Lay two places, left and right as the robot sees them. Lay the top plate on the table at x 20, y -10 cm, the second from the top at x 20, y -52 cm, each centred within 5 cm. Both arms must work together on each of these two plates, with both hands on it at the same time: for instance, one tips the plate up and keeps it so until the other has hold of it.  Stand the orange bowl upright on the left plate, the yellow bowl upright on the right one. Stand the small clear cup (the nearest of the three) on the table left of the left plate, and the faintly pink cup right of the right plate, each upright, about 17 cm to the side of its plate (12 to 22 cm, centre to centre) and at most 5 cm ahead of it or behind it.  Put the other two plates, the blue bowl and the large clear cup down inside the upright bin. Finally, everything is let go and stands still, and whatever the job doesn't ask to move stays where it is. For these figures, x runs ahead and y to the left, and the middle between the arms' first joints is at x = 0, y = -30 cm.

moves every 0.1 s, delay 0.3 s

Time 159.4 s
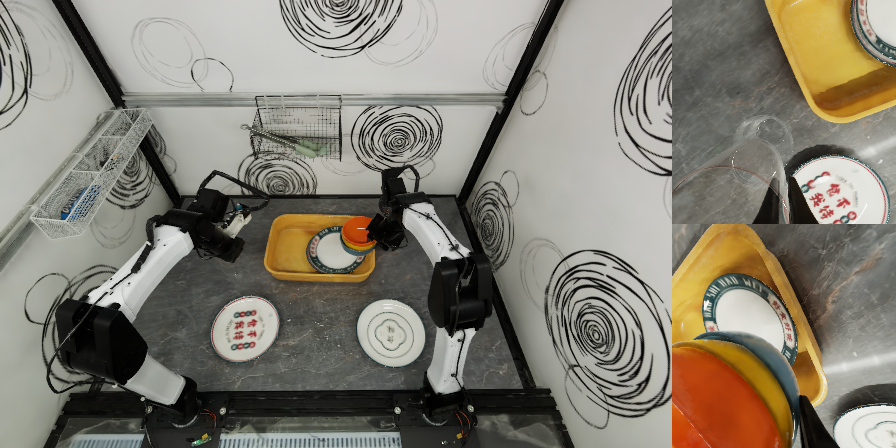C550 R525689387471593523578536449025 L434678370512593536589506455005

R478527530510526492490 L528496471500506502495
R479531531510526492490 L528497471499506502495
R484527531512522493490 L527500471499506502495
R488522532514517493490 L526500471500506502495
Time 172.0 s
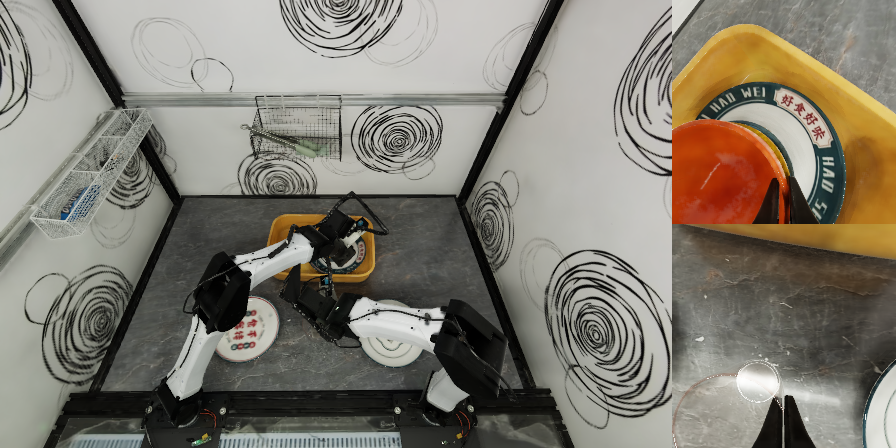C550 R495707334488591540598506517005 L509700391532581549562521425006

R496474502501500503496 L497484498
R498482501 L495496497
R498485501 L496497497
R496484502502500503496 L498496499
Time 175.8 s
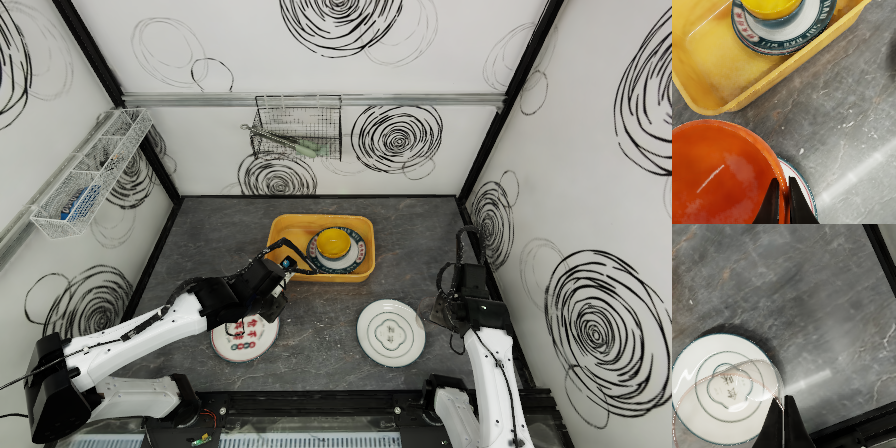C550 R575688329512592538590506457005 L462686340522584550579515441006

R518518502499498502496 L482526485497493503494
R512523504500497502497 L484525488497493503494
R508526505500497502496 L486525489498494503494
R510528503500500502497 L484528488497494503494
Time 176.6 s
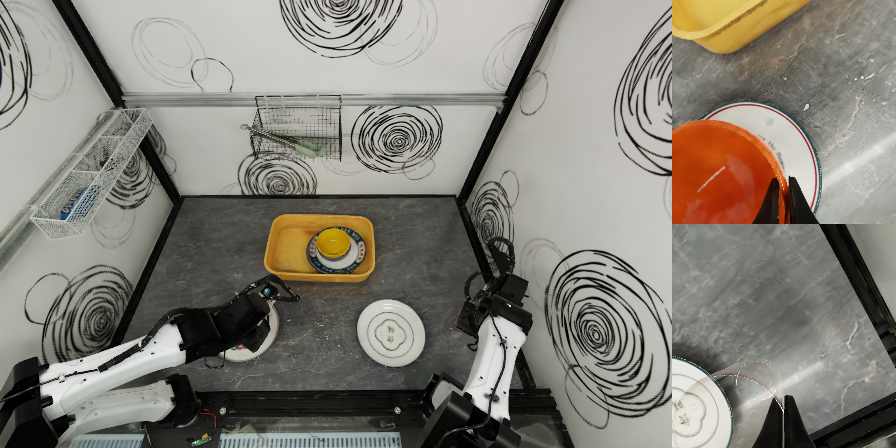C550 R590698327514594530586504449005 L451699328517586549583514446006

R499520502501499503497 L493521497498497504494
R498518502501499503497 L493519498499497504494
R498518502501499503497 L493518498499497503495
R497518502501499503497 L493518497499497503495
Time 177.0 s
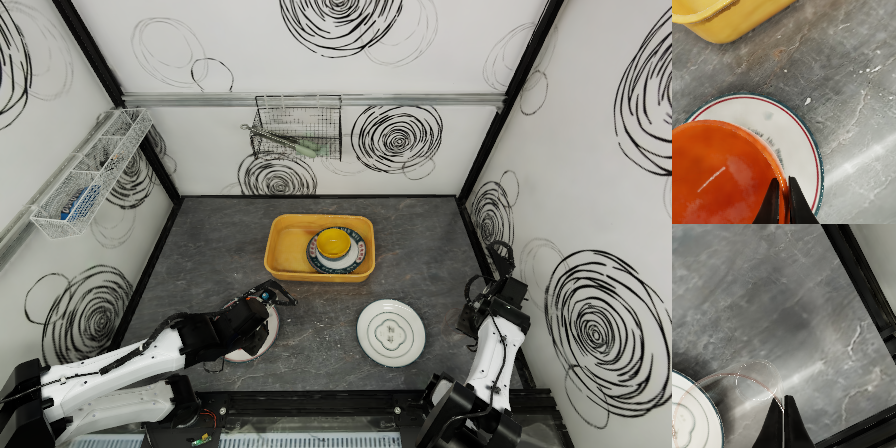C550 R591701327514594531586504449005 L451702328517586549584513447006

R497518501500499503496 L493518497498497504494
R497515501500499503497 L494515498498497504495
R496512501500498503497 L494513499498497504494
R496511501500498503497 L494513498498498504494
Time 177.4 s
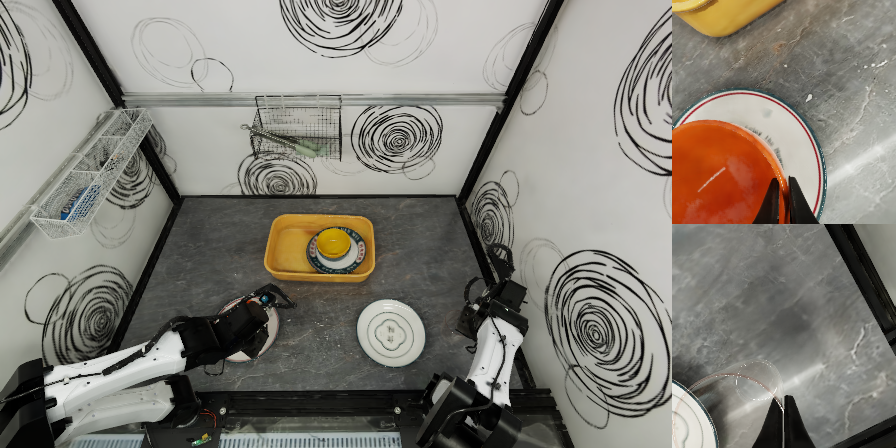C550 R591704328514594531586504449005 L450704327518585549584513447006

R495511500500499503497 L493513498498498505494
R495511500500499503497 L493513498498498505494
R495511499500499503497 L493513498498498505494
R495508499500499503497 L493511498498498504495
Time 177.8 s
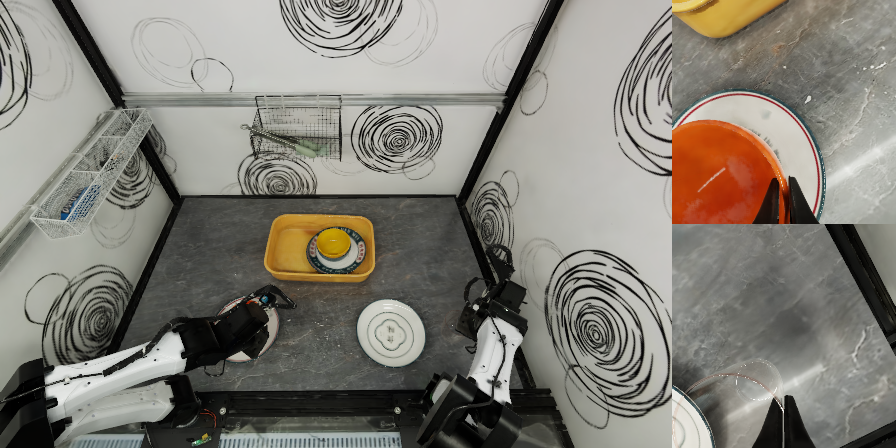C550 R592704328515594532586504449005 L451704327518585550584513447006

R497504500 L495507498498498503494
R499501501 L498503499
hold
hold
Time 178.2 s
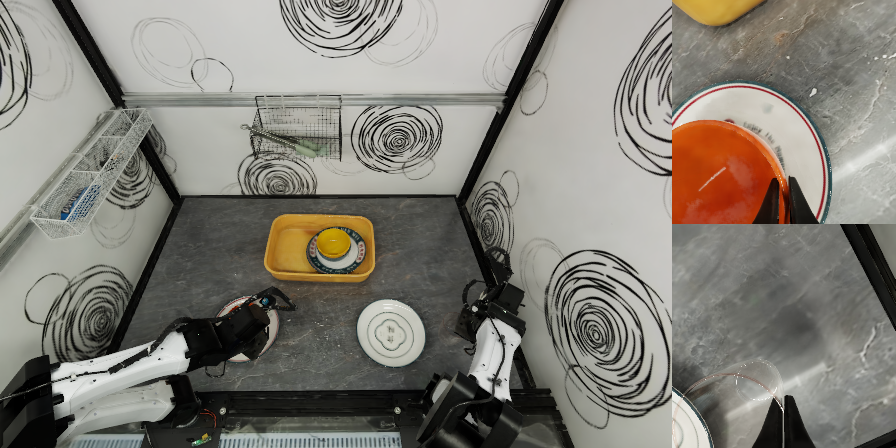C550 R591707328512594532586506450005 L449707327515586549584515448006

hold
hold
R500501499499500500519 L499499500500500500520
R500500500499500500519 L499499500500501500520
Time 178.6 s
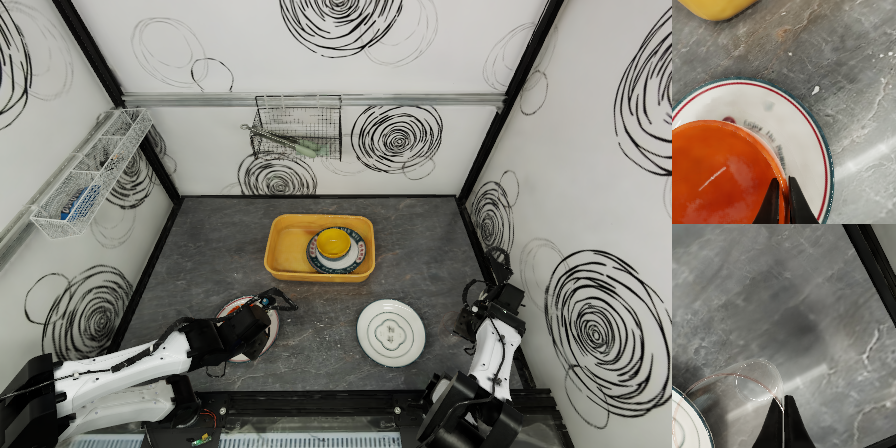C550 R591707328512594532586506450005 L449708327514586548585515449006

R500500499499500500515 L500499499500501500515
hold
hold
hold
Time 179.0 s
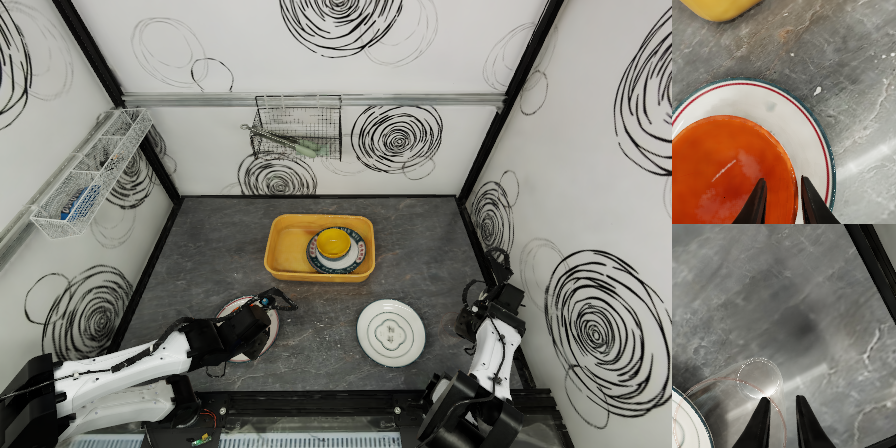C550 R591707328511594532586507450023 L449707327513586549585516450024

R499488496 L499491493
R498477492 L497481487
R494468493 L494472490
R491463496 L490469497499498500500
R481472505500499501500 L484479513497495501500
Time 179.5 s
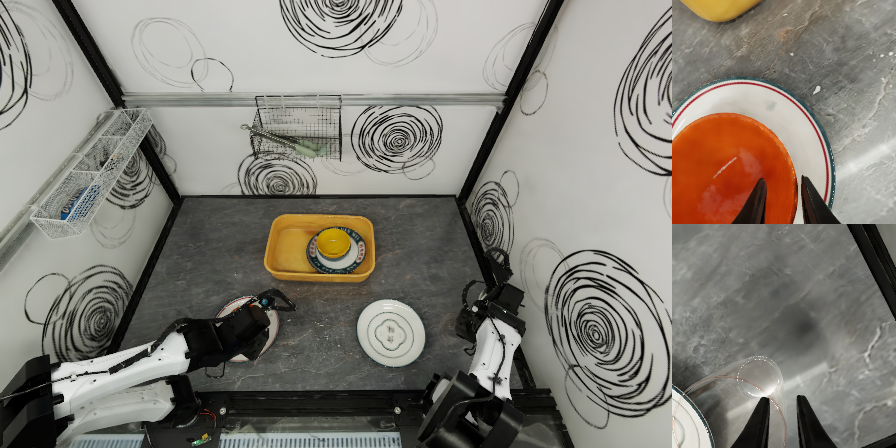C550 R590706327511594531586507450023 L449706325514586549584516448024

R472482512 L481490526495494502500
R468490520498499502500 L482496534494495502500
R470492524499501502500 L489498536494499500500
R474492528501503501512 L495496537495501498515
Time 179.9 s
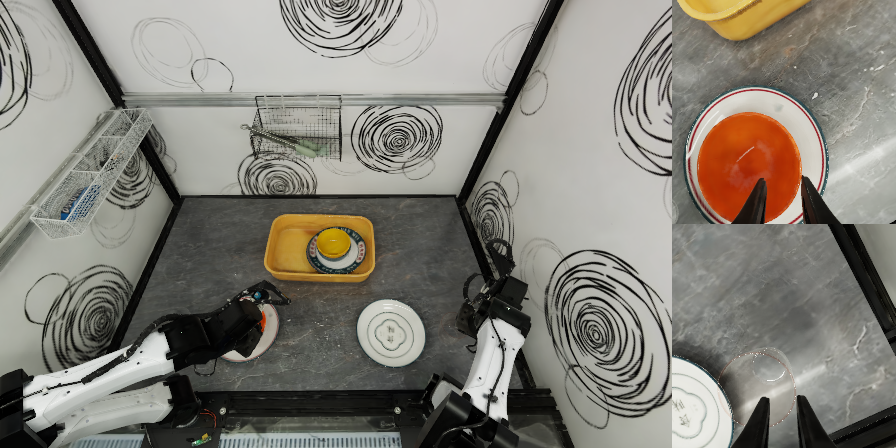C550 R585697329510594534589507454023 L445696329513585551588514454024

R476492530502504501512 L498494540497502496515
R477491534504504500507 L499490543498502495508
R477489537505503500500 L498491544499501495500
R476488540506503500500 L498491544498500495500
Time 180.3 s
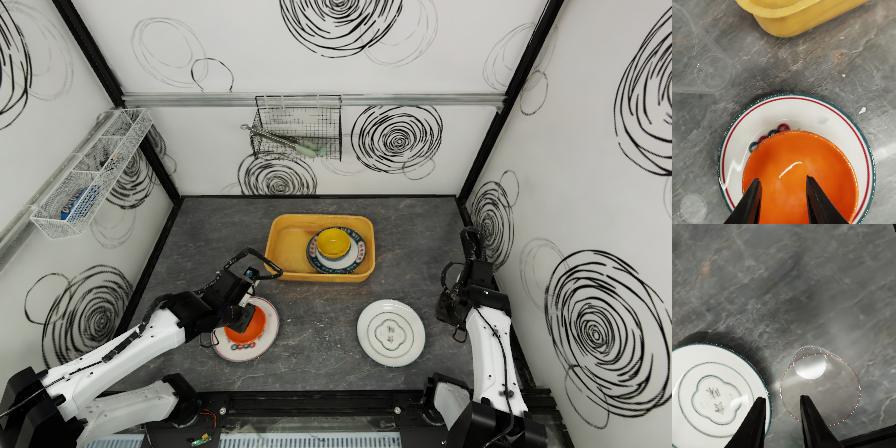C550 R573697336504595530591509460034 L438697341506589545591514460039

R475489540506502500500 L497492544499500495500
R474489540506502500500 L497493540499500495500
R474489540507501500500 L497494536499500496500
R473489541507501500500 L499495529499501496500
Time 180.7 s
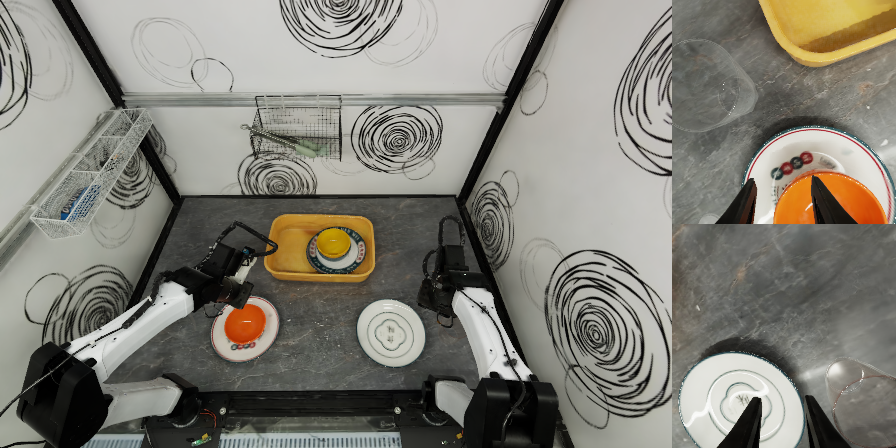C550 R563697345501595531592511463035 L434695354506591542593511464039

R472489541507501500500 L500496524499501496500
R471489541506500501500 L501497518499501496500
R471489541506500501500 L501498515499501497500
R471490540506500501500 L502499510499501497500
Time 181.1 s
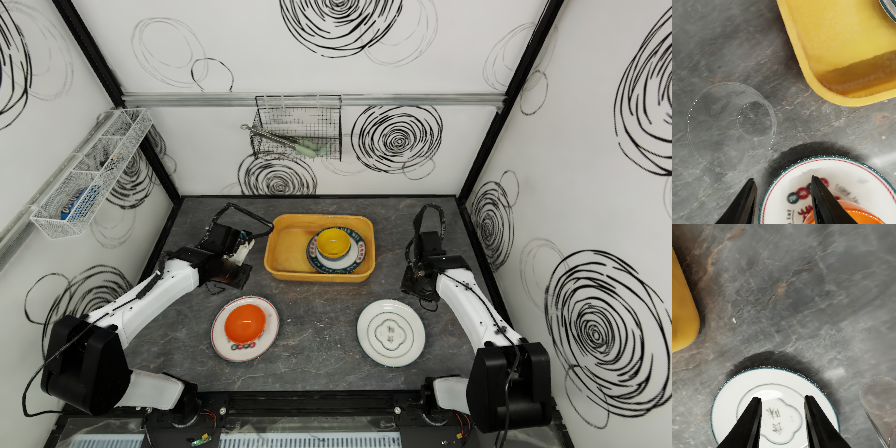C550 R553696356499595532594512467035 L432694364506591541594509466039

R470490540506499501500 L502500505
R470491539506499501500 L503501502
R469491539506499501500 L503501502
R469491539506499501500 L503500502
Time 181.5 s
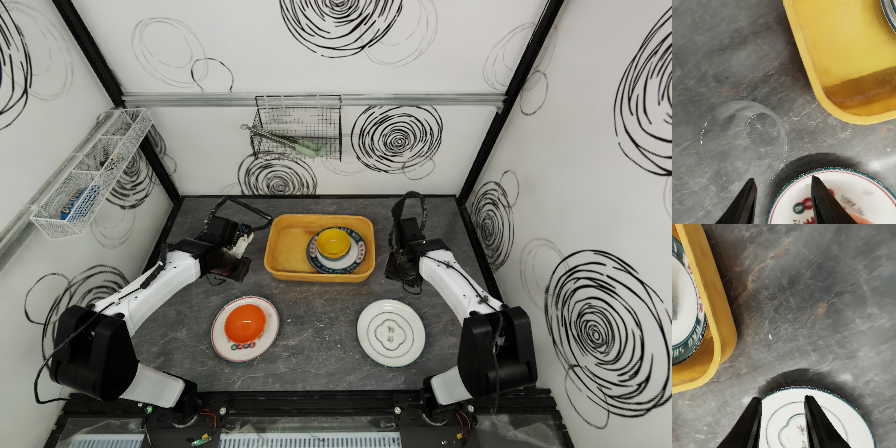C550 R543696366496594533595515471035 L431693368506591541594509467039

R468490539506499501500 L503500502
R469491539505498501500 L502500502
R468491538505498501500 L502500502
R470492535504498501500
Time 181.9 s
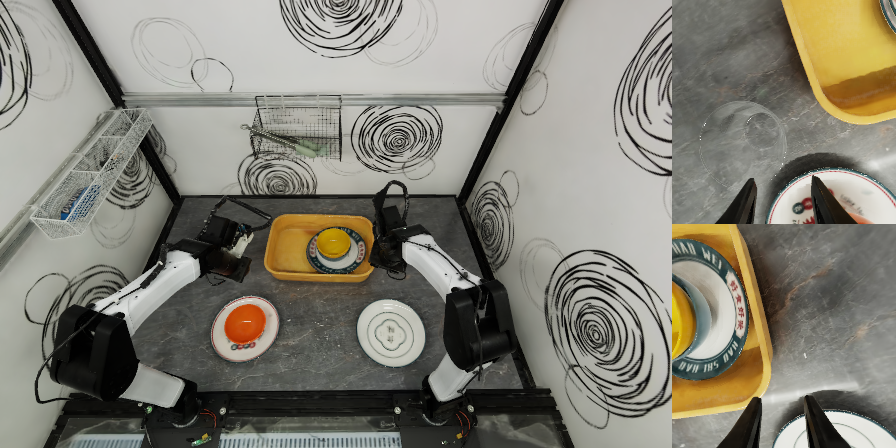C550 R533695377492593535595517475035 L432693368507591541594508466039

R473493529504499501500
R478494523503499501500
R487495514
R489496512
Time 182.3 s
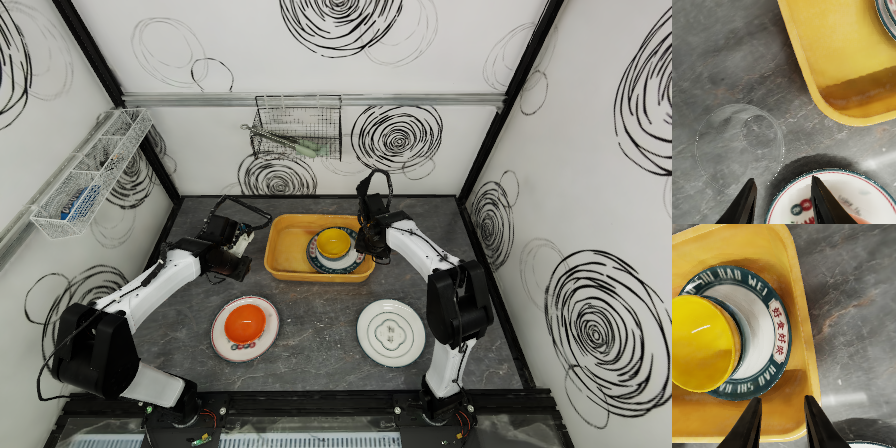C550 R523694388489592538596520480035 L432693368509591540594506466039

R489496511501500500500
R487496512
R488496511
R489496509501500500500
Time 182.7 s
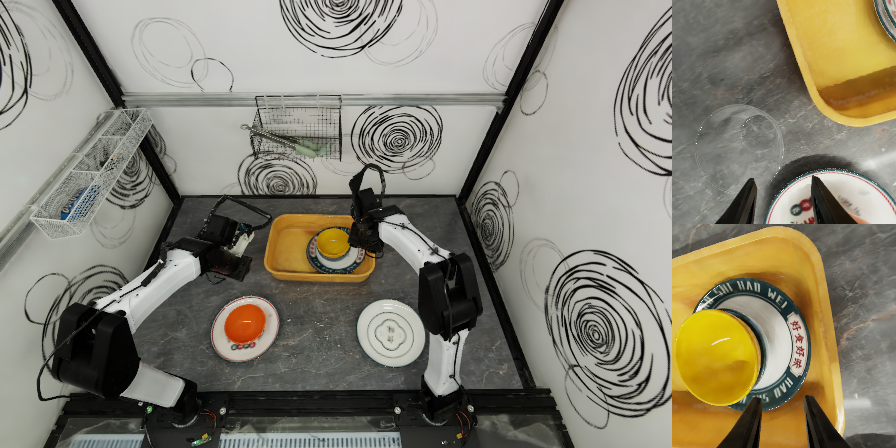C550 R519694392488592539596521481035 L432693368509591540594506466039

R490496508
R491496508501500500500
R490497508
R492497507
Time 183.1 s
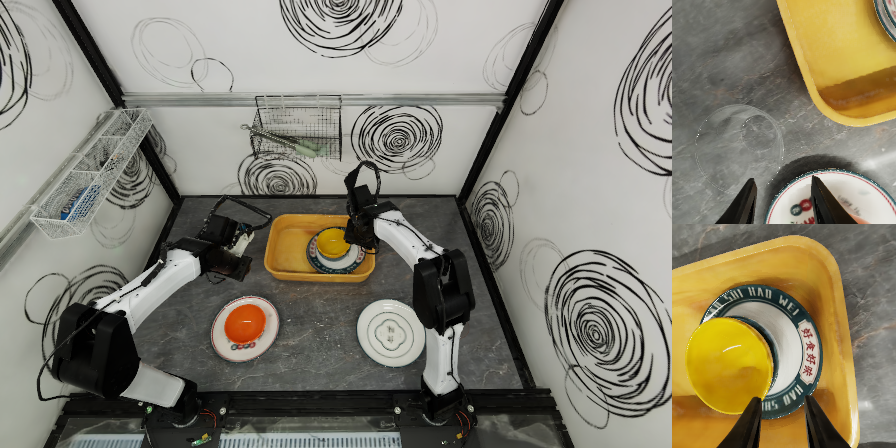C550 R516694394487591539596521482035 L432693368509591540594506466039

R494497504
R496497503
R496496502
R496496503
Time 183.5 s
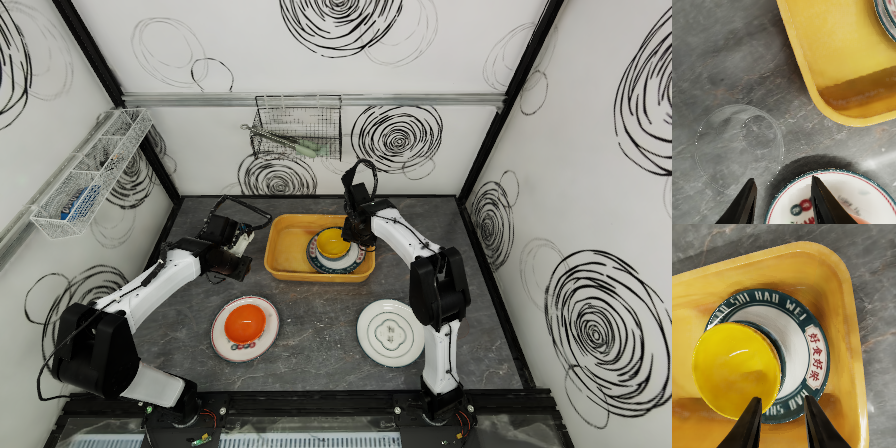C550 R515694396487591539596521482035 L432693368509591540594506466039

R496496503
R497497503
R499499502
hold
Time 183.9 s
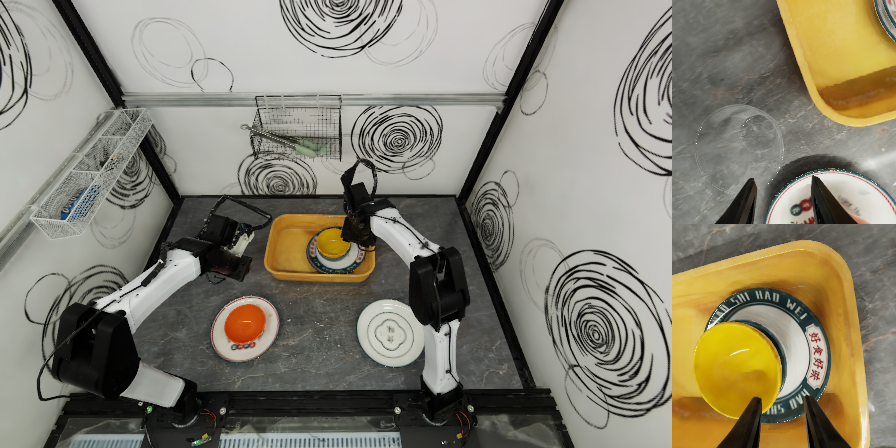C550 R514693396487591539596521482035 L432693368509591540594506466039

hold
hold
hold
hold
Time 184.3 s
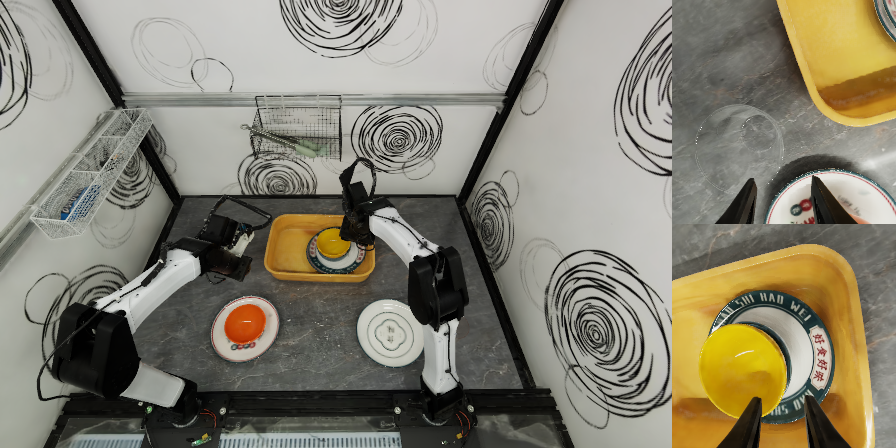C550 R514693396487591539596521482035 L432693368509591540594506466039

hold
R497510499 L500509505
R494519499 L501518511
R493526501 L501523513
R494531503 L501524512
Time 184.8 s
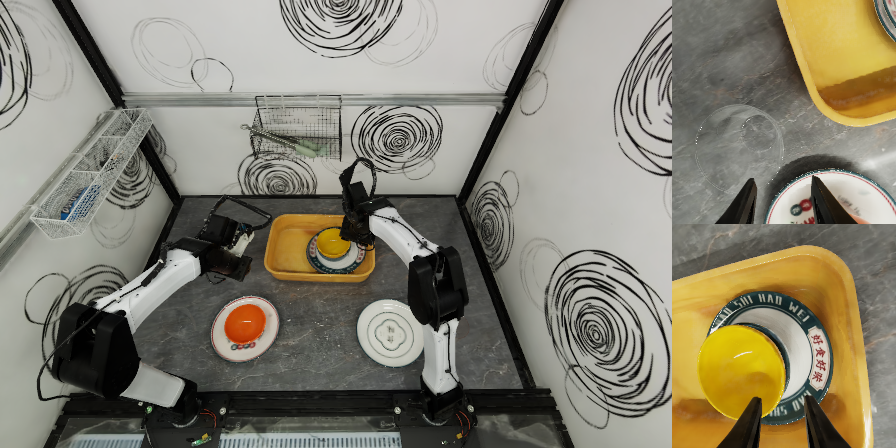C550 R514693396488591539596521482035 L432693368509591540594506466039

R497528505 L500520509
R498522506 L499519506
R499517505 L499517504
R499515504 L498516502
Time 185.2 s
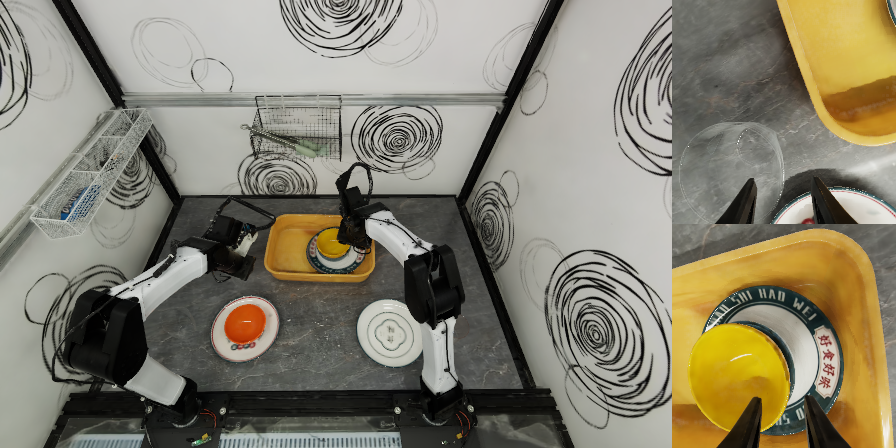C550 R512699397488591539596521482035 L433699372509591540594506466039

R500513502 L498513500
R501512500 L497511498
R502510499 L497509496
R502509498 L497509495
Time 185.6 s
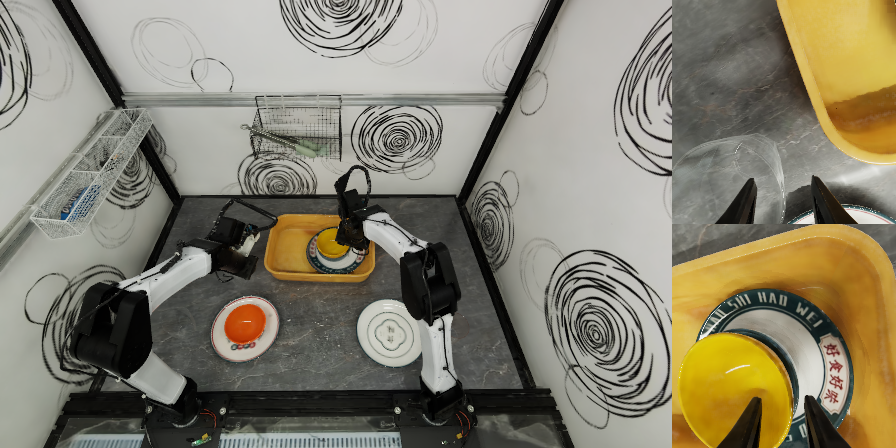C550 R511702399487591540596521482035 L434702375509591541594506466039

R502509498 L497510495
R502509498 L497510495
R502508498 L497508496
R502505499 L498504498
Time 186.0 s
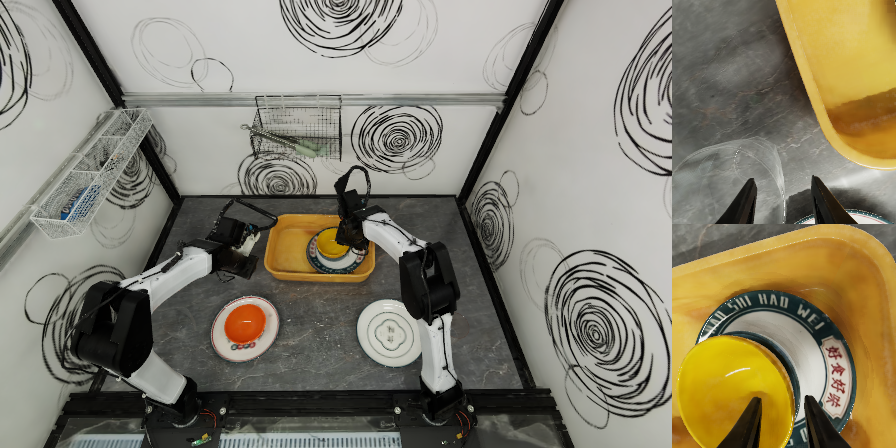C550 R511703399487591540596521482035 L434702375509590542594506466039

R501502500500500501465 L500501500500500500460
R501500501500499501466 L500501500500500500460
R501499501500499501486 L500501499500500500484
L500501498499500500494
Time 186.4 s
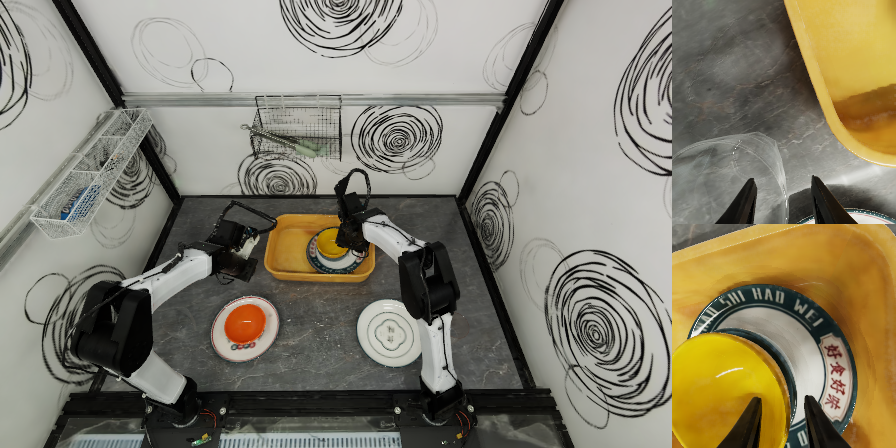C550 R511705399488591539596521482025 L433704374508591540594506466027

R499498500 L500501498499500500494
R498499500 L500501498499500500494
R498487500 L500492498
R498476500 L500484498
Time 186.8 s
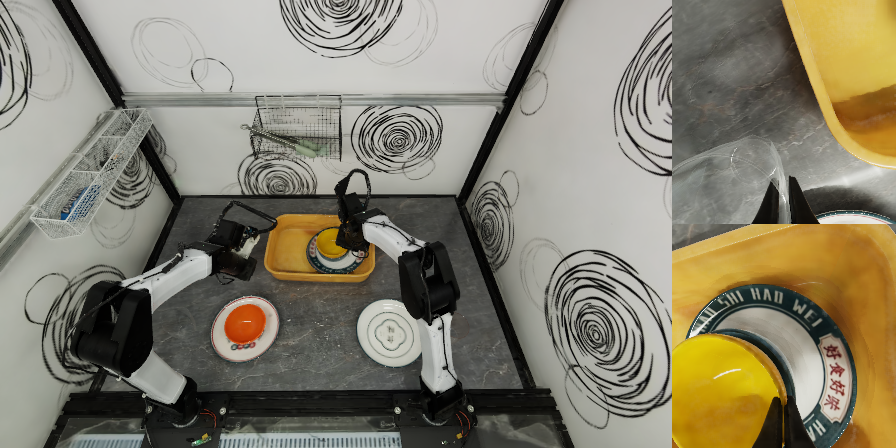C550 R511705399488591539596521482005 L433704374509591541594507466006

R498465500 L500475498
R498455501 L500467500
R498462503 L501467504
R499472501 L501472505504499499494
R500482499 L501478504504499499494
R499483500 L501480504504500499494
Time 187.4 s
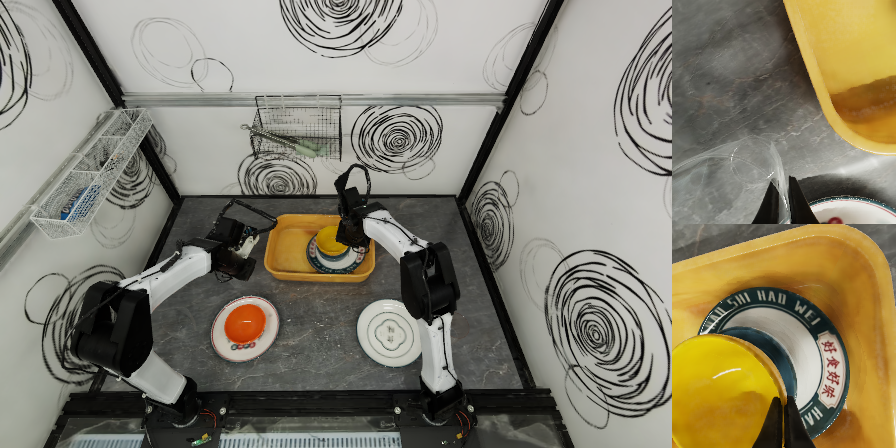C550 R511698399487592538596520483005 L433701373508593537594506465006

R498482502503500501496 L501479506505500499494
R498481503504500502496 L502479507506500499494
R498482504504500502496 L502480508506500499494
R498484504504501502496 L501486506504500499494
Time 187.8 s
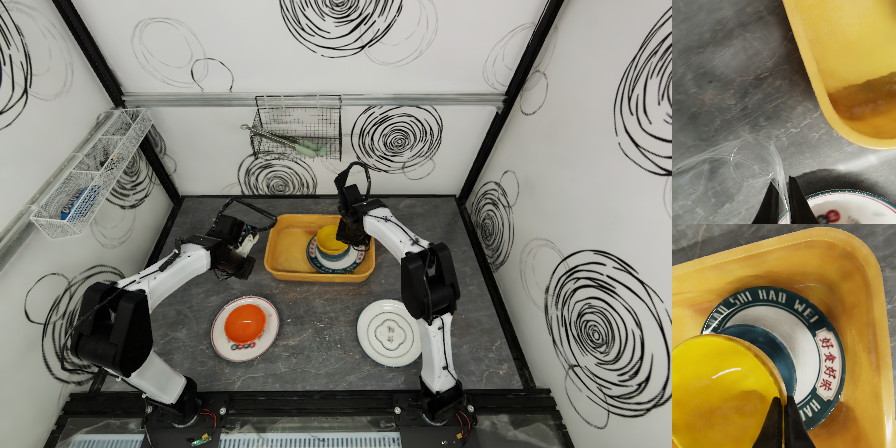C550 R512698397488593536597519482005 L433701372508593535594506465006

R498485503503500502496 L501494503
R499488502
R500491501 L500503499
R500495500 L500502499
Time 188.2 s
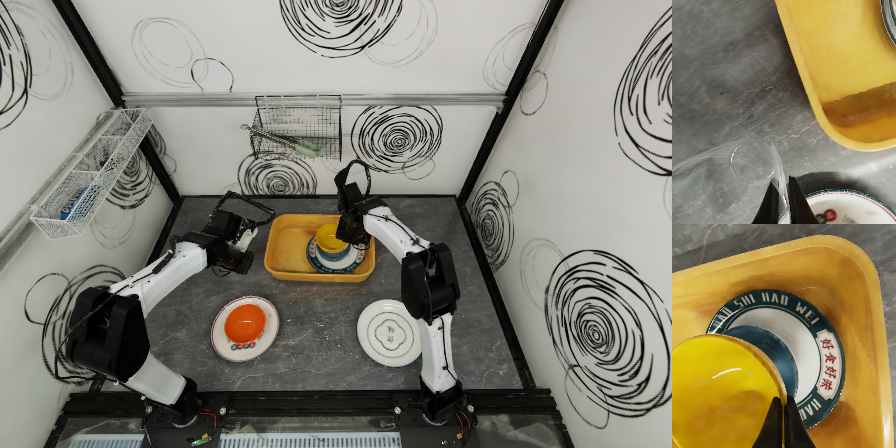C550 R511696398488592537596520483005 L433695374509591540594506465006

L500502500
L500502500
L500502500
L500502500
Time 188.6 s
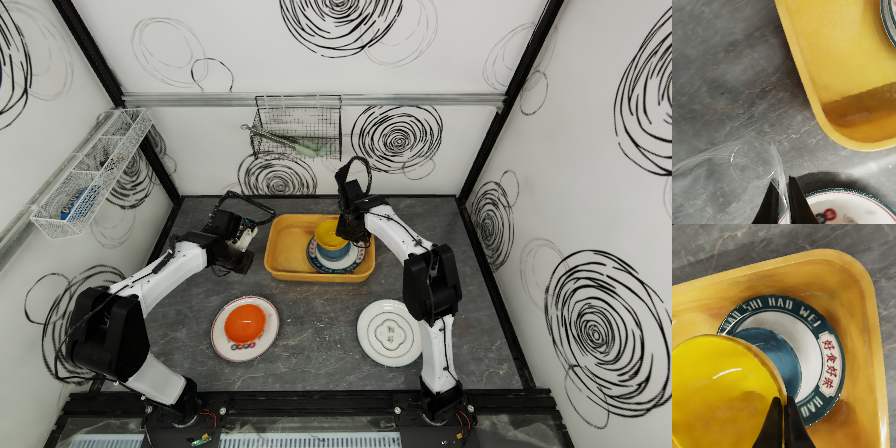C550 R511693399486591539596522483005 L433695374509591540594506465006

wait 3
R505491493500498499496 L502491501
R510480485500495499496 L504480503
R516475476500493499496 L508470506
R520475469500492500496 L511467508
R523486463498491499496 L516474507
R523498460496490498496 L517482505496499502494
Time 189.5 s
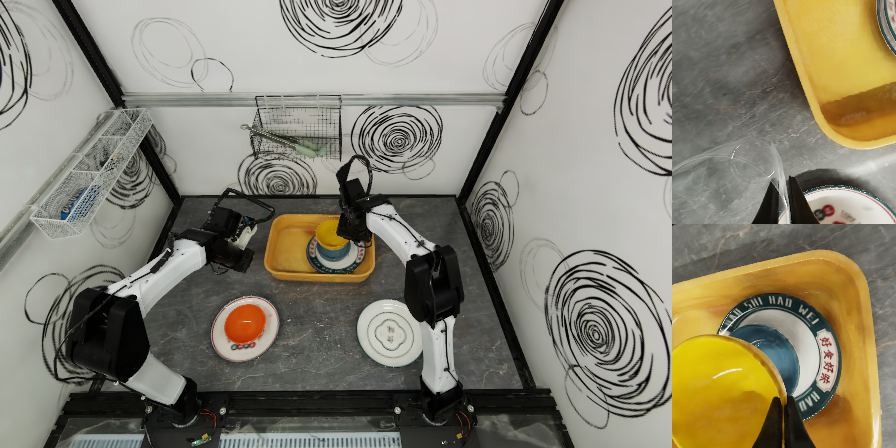C550 R513688396485590540596522486005 L434689376509591541594506466006

R522507460496489498496 L519488507495498502494
R521509460496489498496 L520490509496498502494
R521509461497489499496 L522493512497497502494
R520508463498489499496 L523496514497497502494
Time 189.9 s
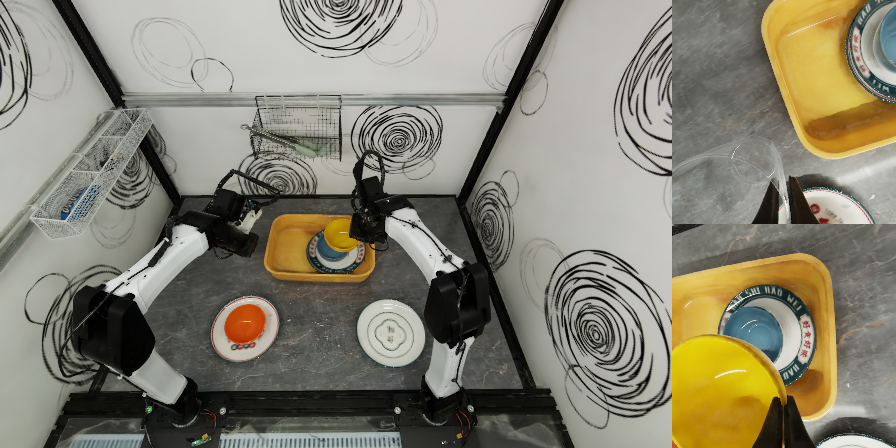C550 R521680386482590540597522493005 L440680380511590542593505464006

R520510463498488499496 L524500515497497502494
R519512463498488499496 L524502516498497502494
R519515463497488500496 L523505516498497503494
R519517463497488500496 L524506516498497503494
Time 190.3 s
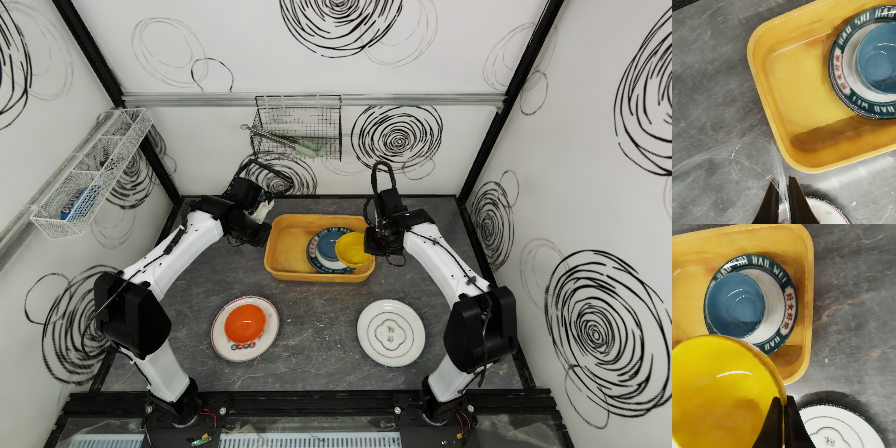C550 R529680374480590538598521501005 L449676385511590541593505464006

R518519463496488500496 L524508517499497502494
R517522462496488500496 L523511517499497502494
R516525461495487500496 L522515516498498502494
R516529461495487500496 L522518516499498502494
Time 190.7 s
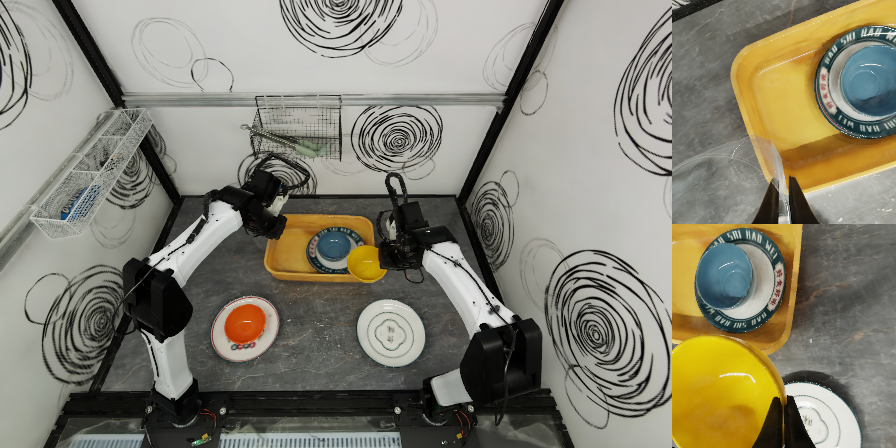C550 R537680363477590538597521509005 L459677391511591541593505464006

R515533463495487500496 L518524513499498503494
R513535464495487501496 L515529510499498503494
R511538466495486501496 L511533509500497502494
R510539468495486502496 L508534510502497501494
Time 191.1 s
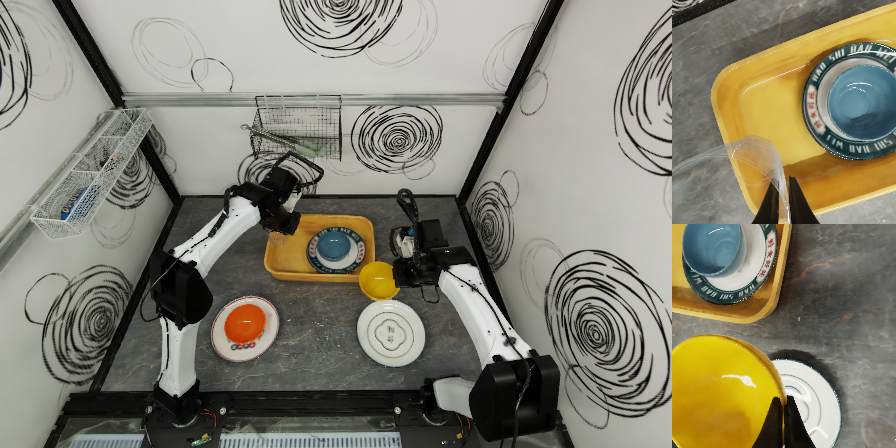C550 R544684354475590537597520516005 L466680396511591540593505464006

R503530478496488502496 L504526508502498501494
R501528482497490502496 L502528506
R500526484497491503496 L503526507
R501529482497492503496 L502528505
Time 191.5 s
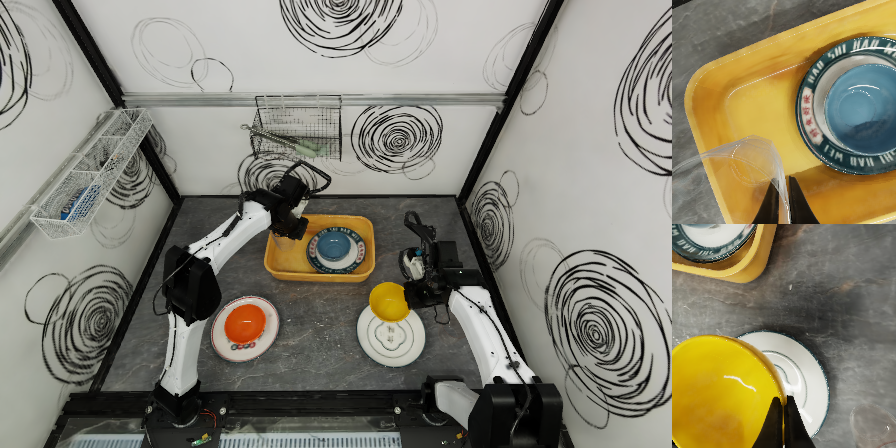C550 R551694343474591532595519524005 L469690397510592538593505464006

R500525484496493503496 L501524504
R497523488496494503496 L501523503
R495522491496495504496 L501521503
R495523491496497504496 L500522502
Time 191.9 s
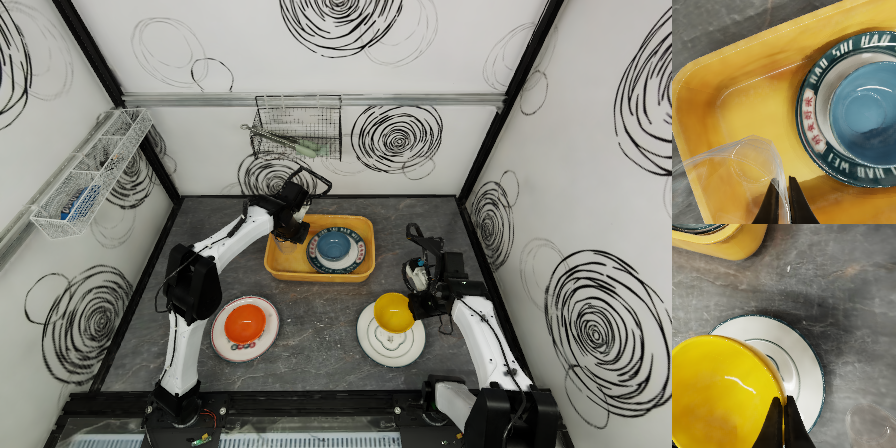C550 R553699340473591532594518530005 L470695398510591539593505464006

R495523490495497504496 L500521501
R494522490495497504496 L499521500
R494521491495498504496 L499521500499498502494
R494521490495498504496 L499521500
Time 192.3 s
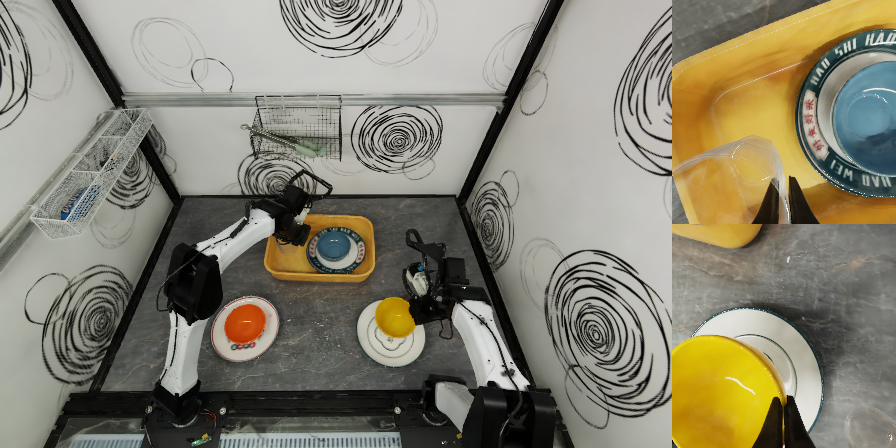C550 R553702339472591532593517532005 L471697399511591540593505465006

R495520489494498504496 L499520500
R495518490494498504496 L499518499
R494515491494498504496 L499515499
R493514490494498504496 L499514499
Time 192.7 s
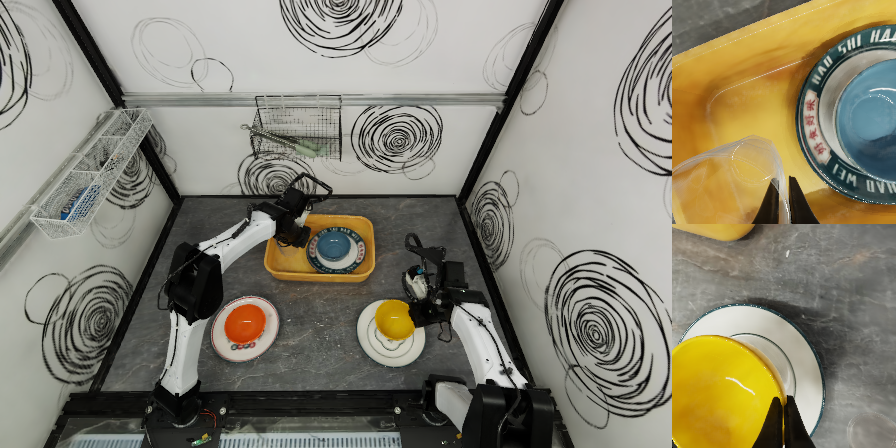C550 R554704339472591532593517532005 L471700399511591540594505465006

R493515489493498504496 L499513499499499503494
R493515489493498504496 L498512498
R493515489493498504496 L498508499
R494513490494499504496 L499503499
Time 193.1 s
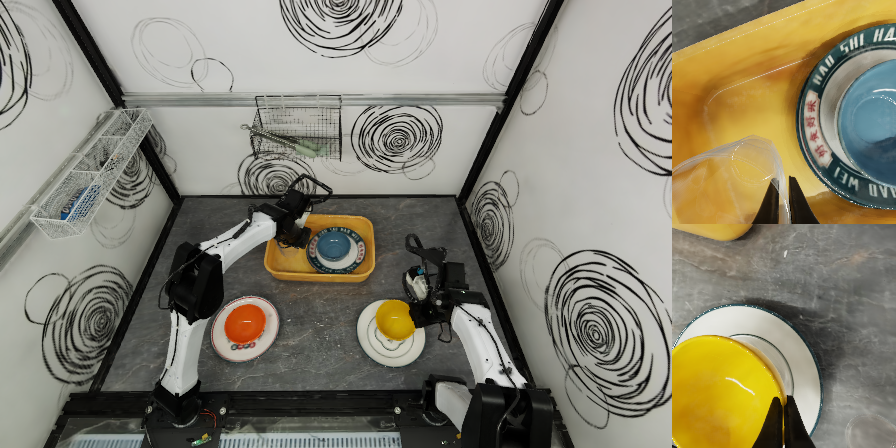C550 R554704339473590533593516533005 L471702399510591540594505466006

R496507493496499503496 L498501500
R497502497
R498501499
hold
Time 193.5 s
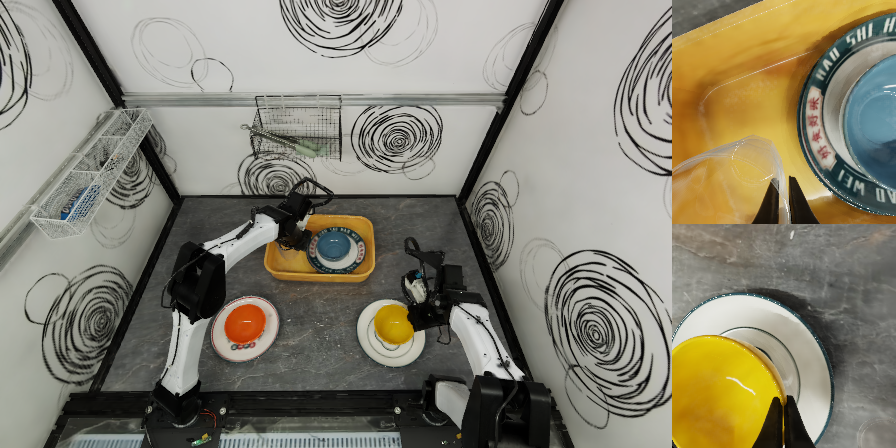C550 R553708337469591528592521533005 L471703399508591540594506466006

hold
hold
hold
hold
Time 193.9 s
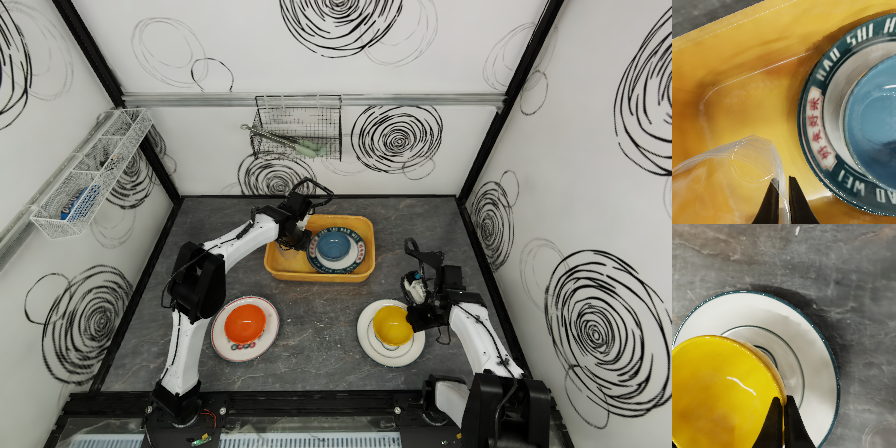C550 R552708336468591527592522533005 L471703399508591540594506466006

hold
R501500499500500500522 L500501499500500500517
R501500499500500500522 L500501499500500500517
R501500499500500499516 L500501499500500500514
L501498501
R502500499 L502497501
R502500499 L502497501
R506491496 L501487496
